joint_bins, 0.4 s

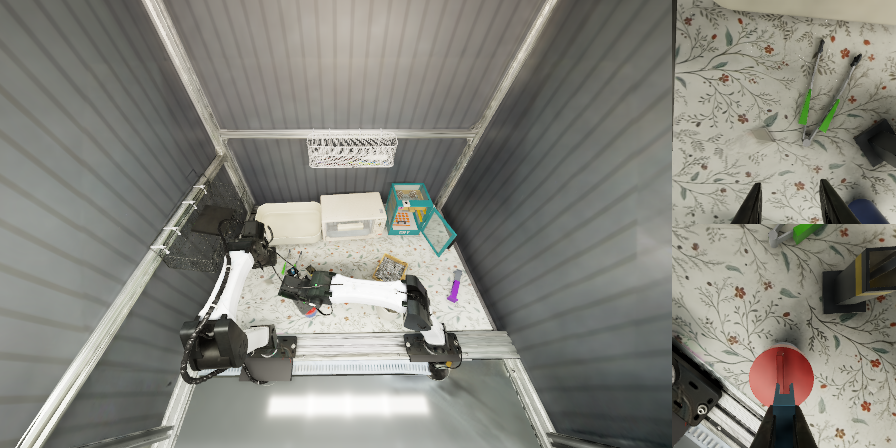R joints 78 121 113 -63 14 36, 134 159 151, 28 25 -93, 64 -77 -1, 12. L joints 3 73 65 -62 -2 -6, 276 327 175, 33 6 -94, 16 -99 0, 36. Camera -115 49 882, 63 0 -77, -1 -100 -1

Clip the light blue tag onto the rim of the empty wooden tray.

114 95 84 135 132 145 0 128 128 128 128 128 128 96
